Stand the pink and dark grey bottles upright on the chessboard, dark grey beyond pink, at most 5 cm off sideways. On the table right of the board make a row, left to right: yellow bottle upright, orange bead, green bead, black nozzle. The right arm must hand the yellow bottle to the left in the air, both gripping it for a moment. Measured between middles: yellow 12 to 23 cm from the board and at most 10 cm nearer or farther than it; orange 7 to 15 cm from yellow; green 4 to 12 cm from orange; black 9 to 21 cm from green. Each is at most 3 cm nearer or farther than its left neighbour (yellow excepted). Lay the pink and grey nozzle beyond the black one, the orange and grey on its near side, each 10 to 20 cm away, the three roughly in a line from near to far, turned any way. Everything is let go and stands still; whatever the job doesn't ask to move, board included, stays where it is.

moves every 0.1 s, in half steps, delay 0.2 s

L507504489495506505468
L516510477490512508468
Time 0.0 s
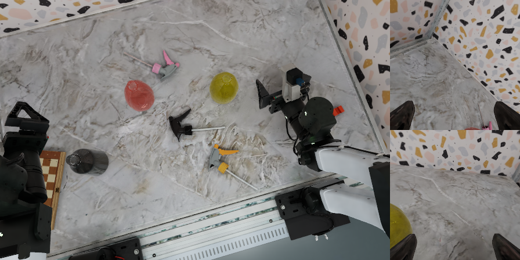C579 R552665320463526589592496539092 L401631282453535581557443558093

L530516456481524516483
L541522441475532522500
L547526434472538526500
L549534432467540529500
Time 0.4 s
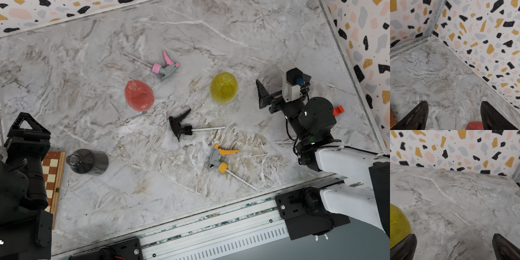C579 R552665320463526589592496539092 L403632278456537582562447557061

L549542432463542529500
L552546431461542529500
L552548429459544528500
L552550429459544528500
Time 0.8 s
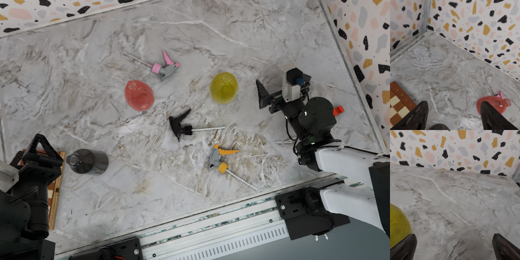C579 R552665320463526589592496539092 L410634267466541584578463550061

L552552431459542528500
L548550436462540525500
L539540448470532521500
L535540462474530518500
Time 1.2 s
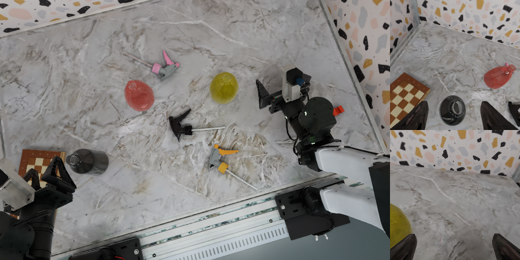C579 R552665320463526589592496539092 L416639256475550583590481539061

L530538473479528517500
L526534480481524516500
L521528485484520512500
L512522495490514508500
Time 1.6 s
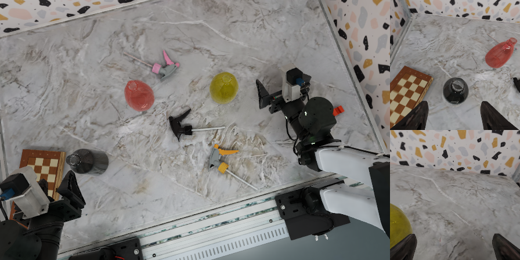C579 R552665320463526589592496539092 L421644250481558579596493529061

L503518503495508505500
L501518511497506503500
L500516515
L499512520
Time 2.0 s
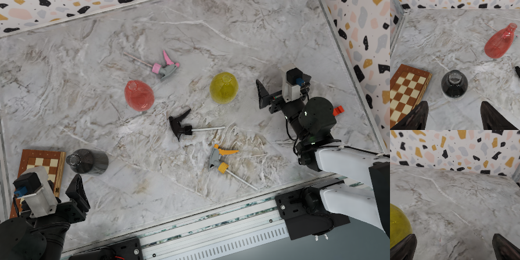C579 R552665320463526589592496539092 L422647249484562577597497523061

L499502518505504503500
L500496515506502502500
L501492511506502502500
L500494508
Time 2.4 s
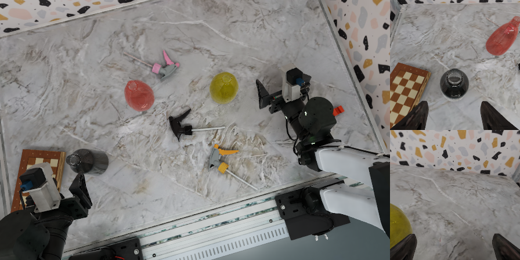C579 R552665320463526589592496539092 L422650251484563576597498522061

L500494508
L500494508
L500494508
L500496506
L500496506
L500496506
L500494506
L500496506
L500496506
L500496506
L500496506
L500494506
L500496506
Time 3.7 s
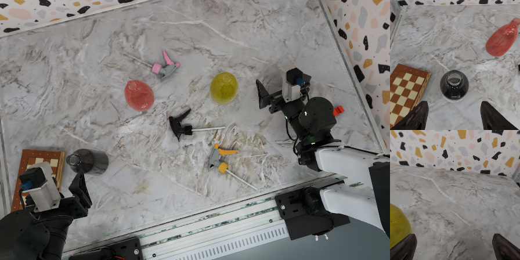C579 R552665320463526589592496539092 L422649251484563576598498522061

L501498504
L501498504
hold
hold
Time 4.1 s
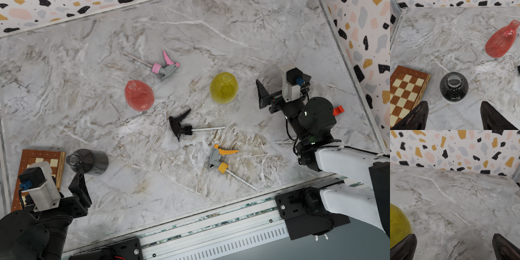C579 R552665320463526589592496539092 L422649252484562577598498522061

L498510516
L494522531
L491532543
L489530547
L491514541508500502500
